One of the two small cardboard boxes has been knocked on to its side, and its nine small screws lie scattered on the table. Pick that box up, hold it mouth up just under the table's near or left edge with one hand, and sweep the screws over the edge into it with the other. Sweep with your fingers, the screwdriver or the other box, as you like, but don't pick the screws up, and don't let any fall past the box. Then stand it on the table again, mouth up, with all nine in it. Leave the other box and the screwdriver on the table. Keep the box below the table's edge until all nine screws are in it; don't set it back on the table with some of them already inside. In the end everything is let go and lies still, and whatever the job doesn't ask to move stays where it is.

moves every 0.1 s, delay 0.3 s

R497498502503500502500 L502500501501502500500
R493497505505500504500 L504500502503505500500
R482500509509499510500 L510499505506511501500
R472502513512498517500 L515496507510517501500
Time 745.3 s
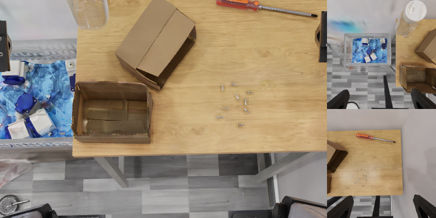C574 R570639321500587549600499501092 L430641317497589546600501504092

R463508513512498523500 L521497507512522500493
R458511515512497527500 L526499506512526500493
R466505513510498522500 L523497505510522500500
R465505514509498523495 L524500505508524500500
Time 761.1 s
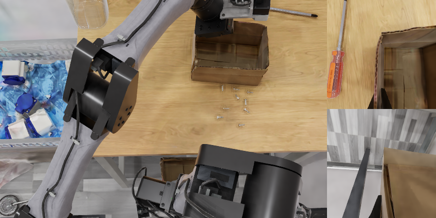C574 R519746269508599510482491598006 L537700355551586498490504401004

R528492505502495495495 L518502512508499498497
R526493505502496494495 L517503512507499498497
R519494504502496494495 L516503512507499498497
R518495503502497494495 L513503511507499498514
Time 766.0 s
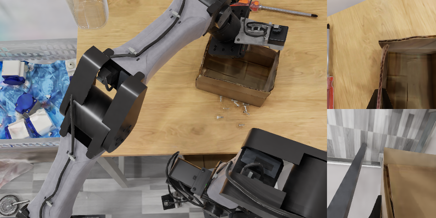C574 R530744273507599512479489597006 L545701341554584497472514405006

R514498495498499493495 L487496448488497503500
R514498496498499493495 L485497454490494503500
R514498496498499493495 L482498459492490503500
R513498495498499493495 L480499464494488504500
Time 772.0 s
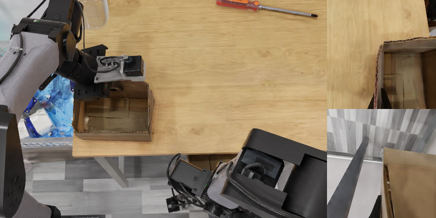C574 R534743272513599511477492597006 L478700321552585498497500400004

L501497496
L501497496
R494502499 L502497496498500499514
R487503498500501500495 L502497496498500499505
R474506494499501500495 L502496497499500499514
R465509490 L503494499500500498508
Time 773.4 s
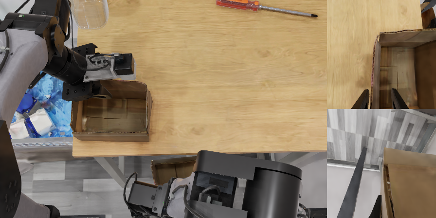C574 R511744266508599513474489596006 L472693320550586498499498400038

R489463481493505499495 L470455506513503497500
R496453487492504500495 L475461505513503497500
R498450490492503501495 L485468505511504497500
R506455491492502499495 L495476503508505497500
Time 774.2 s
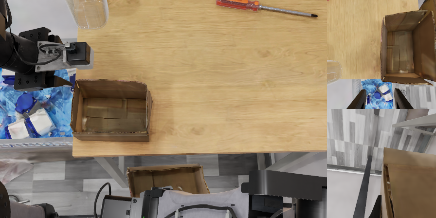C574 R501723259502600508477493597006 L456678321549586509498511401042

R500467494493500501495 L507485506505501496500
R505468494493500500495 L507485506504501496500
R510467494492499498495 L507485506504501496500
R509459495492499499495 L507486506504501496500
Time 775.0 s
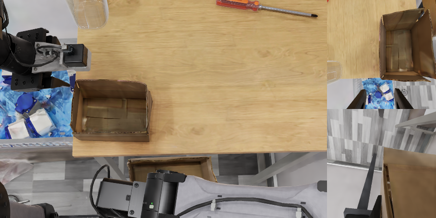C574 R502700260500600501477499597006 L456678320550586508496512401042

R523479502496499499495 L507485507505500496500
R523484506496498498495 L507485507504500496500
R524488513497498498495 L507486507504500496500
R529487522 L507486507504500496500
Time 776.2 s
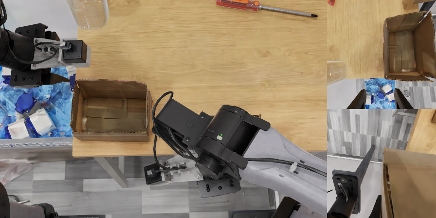C574 R524689279505600498482503598006 L457675322551585511497515401042

R498507538504494504495 L503497501
R502510541503495503495 L503497501
R505512545502497503495 L503498501
R504522537501497502495 L503498501
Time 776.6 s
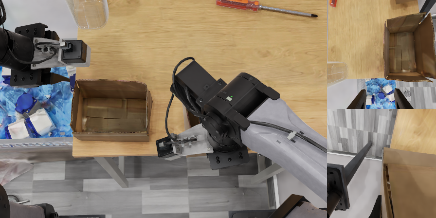C574 R528691289506600500480502598006 L457675322551585512497516401042

R501528526501495502495 L502498501
R499526517501495502495 L502498501
R498528510501497502495 L502498501
R497528507 L502498501
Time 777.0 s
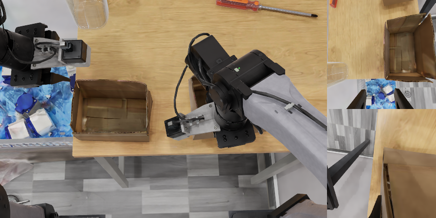C574 R531695299506600499480502598006 L457675322551585512497516401042

R496529507 L502498501
R496524507 L502498501
R496521507 L502498501
R497519506 L502498501
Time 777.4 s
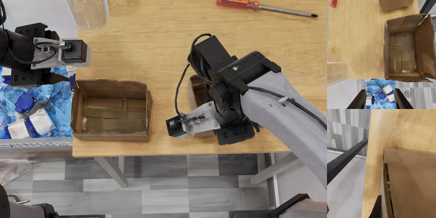C574 R532701300506600499477502597006 L457675322551585512497516401042

R498518504 L502498501
R498514501499500501495 L502498501
R497509498498500501495 L501498501
R496507496497500501495
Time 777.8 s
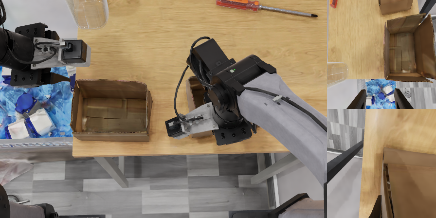C574 R531704301505600500477501597006 L457675322552585512497516401042

R496505495496501501495
R497505495497501501495
R498505496497501501495
R498506496497501501495
R498505496497501501495
R498505496497501501495
R498506496497501501495
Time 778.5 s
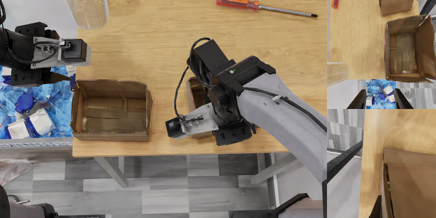C574 R531704301505600500477501597006 L457674322552585512497516401042

R498506496497501501495
R498506496497501501495
R498505496497501501495
R498505496497501501495
R498505496497501501495
R498505496497501501495
R498505496497501501495
R498505496497501501514
R498504496
R498504496497501501516
R499502498499501500506
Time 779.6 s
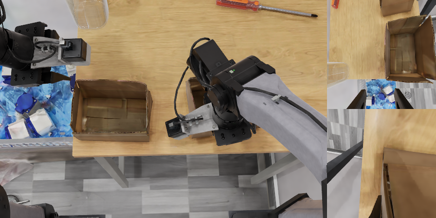C574 R531704301505600499477502597007 L457674322552585512497516401042

R500489499499500500515
R500476499500500500513
R500452501500500500512
R500432503501501501506
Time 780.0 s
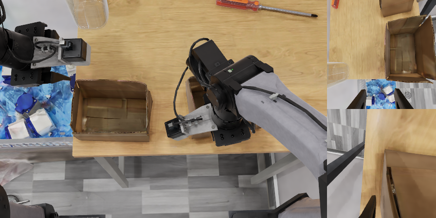C574 R531705300505600497477504597030 L457674322552585512497516401042

R515428511504503501505
R533435515505505500500
R543455514504505499500
R538469512504502498500
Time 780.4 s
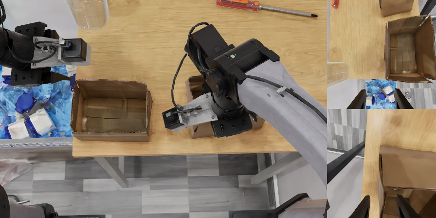C574 R529689305503600500478500598042 L457674322552585512497516401042

R529477510504498498500
R523479511505497498500
R519480512506498498500
R516484509506498498500
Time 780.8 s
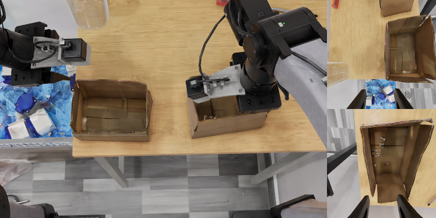C574 R541680310503600502488498599043 L457674322552585512497516401042

R513486508505498497500
R512487507505498497500
R512486508505498497500
R513487508505499498500
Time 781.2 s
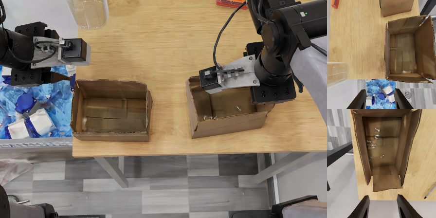C574 R545677313502600504488496599043 L457674322552585512497516401042

R512487508505499498500
R512487508505499498500
R509488507504498498500
R507489505504498498500
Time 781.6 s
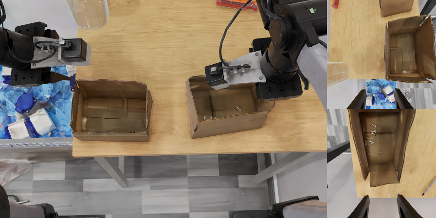C574 R547676315502600506489494599043 L457674322552585512497516401042

R505491504503498497500
R504492503503498497500
R504492503503499497500
R504492503503499498500
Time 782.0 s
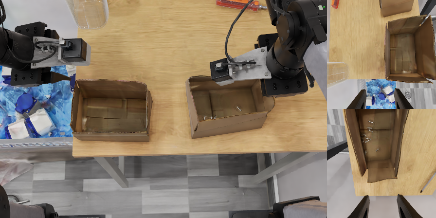C574 R549675316502600508489492599043 L457674322552585512497516401042

R505492503503499498500
R505492503503499498500
R504492503503499498500
R504492503503499498500
R504492503503499498500
R504492503503499498500
R504492503503499498500
R504493503502499498500
R503495501
R503497500
R502499499
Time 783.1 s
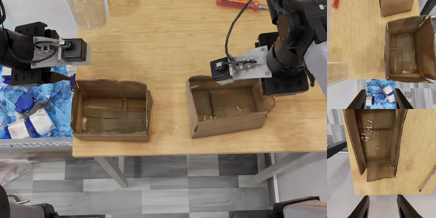C574 R549673317503600509489491599043 L457674322552585512497516401042

R502499500
R501499500
hold
hold
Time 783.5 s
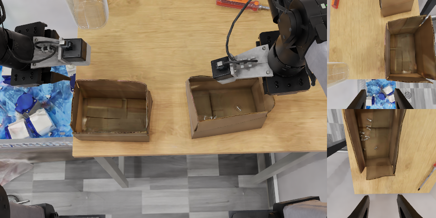C574 R549673317503600509488491599043 L457674322552585512497516401042

hold
hold
hold
hold
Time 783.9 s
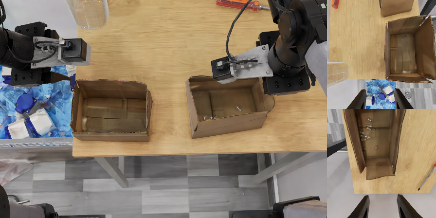C574 R549673317503600509488491599043 L457674322552585512497516401042

hold
hold
hold
hold
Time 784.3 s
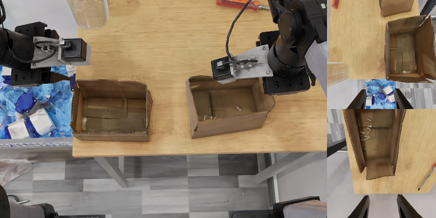C574 R549673317503600509488491599043 L457674322552585512497516401042

hold
hold
hold
hold
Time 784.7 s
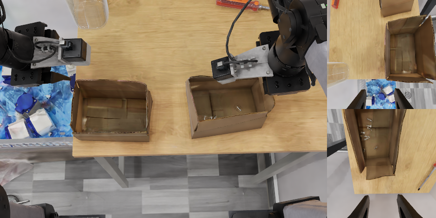C574 R549673317503600509488491599043 L457674322552585512497516401042

done
